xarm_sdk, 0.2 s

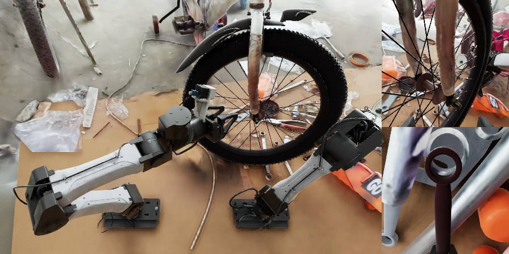R 229 -515 40, 13 10 -99, -90 -42 -16, 10. L 200 -77 327, 55 -83 -8, -74 -53 40, 56. Camera -176 40 843, 54 -2 -84, 0 -100 2
right.set_servo_cartesian([228.8, -514.5, 40.2, -171.0, 1.8, -64.7])
right.set_gripper_position(87)
left.set_servo_cartesian([199.6, -76.6, 327.5, 101.4, -65.7, 23.1])
left.set_gripper_position(505)

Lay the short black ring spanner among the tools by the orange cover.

right.set_servo_cartesian([228.8, -514.6, 40.2, -171.0, 1.8, -64.7])
right.set_gripper_position(213)
left.set_servo_cartesian([199.5, -76.6, 327.4, 101.4, -65.7, 23.1])
left.set_gripper_position(508)
